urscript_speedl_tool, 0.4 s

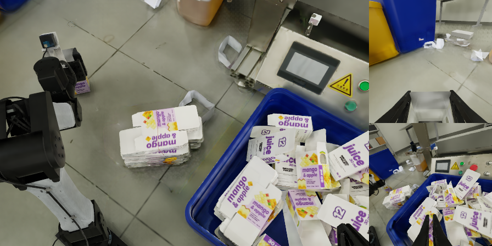R 258 508 69, -6 29 96, 96 29 -2, 8. L -339 663 564, -24 21 95, 97 0 24, 63. Camera 802, 0 89 46, 100 0 0

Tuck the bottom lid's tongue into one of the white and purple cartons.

speedl(in_tool([0.000, 0.003, 0.002, 0.01, -0.01, 0.01]), a=5) # right
rq_move(231) # right
speedl(in_tool([0.002, 0.001, 0.001, 0.00, 0.02, 0.01]), a=5) # left
rq_move(94) # left
